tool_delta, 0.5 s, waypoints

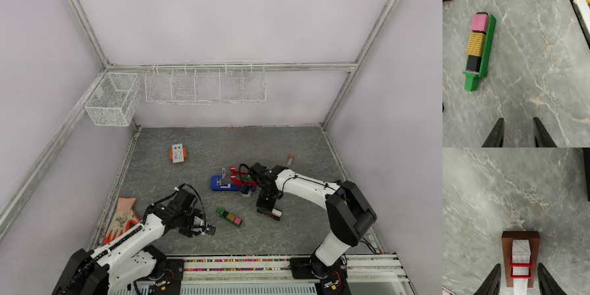R 181 838 348, 2 100 -1, 41 0 91, 41. L -85 828 266, 49 86 12, -31 30 -90, 31. Camera 881, -1 78 63, 100 1 0

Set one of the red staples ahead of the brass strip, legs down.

R503502509499502501501 L500500500500500500502
